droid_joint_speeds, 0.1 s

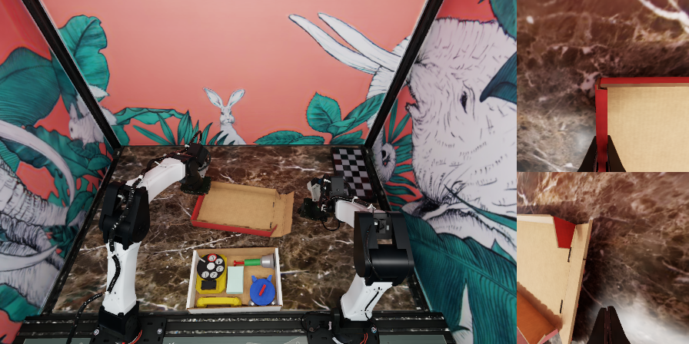R joints 0 99 52 -15 -30 10, 374 -221 41, 41 49 -77, 6 -86 -51, 0. L joints -19 127 103 -51 -2 -9, 461 153 39, 24 -5 -97, -16 -99 1, 9. Camera -126 -58 870, 64 -1 -77, -1 -100 0

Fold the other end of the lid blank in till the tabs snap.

[0.00, 0.02, -0.03, 0.06, -0.01, 0.00, 1.00, 0.00, 0.00, 0.00, 0.00, 0.00, 0.00, 1.00]
